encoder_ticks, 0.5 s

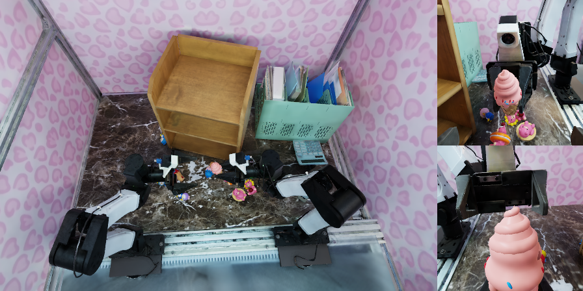R joints 32 90 21 66 -55 0, 210 -11 182, 4 100 -2, 100 -4 -3, 31. L joints -17 73 19 53 73 1, 202 76 215, 1 -100 -1, -100 -1 1, 92. Camera -110 2 972, 47 -2 -88, -6 -100 -1
2416,3068,2291,2800,1419,2047,31,1853,2875,2263,2653,2875,2057,92

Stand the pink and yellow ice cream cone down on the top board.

2420,3082,2301,2835,1398,2053,0,1853,2875,2273,2650,2880,2059,92
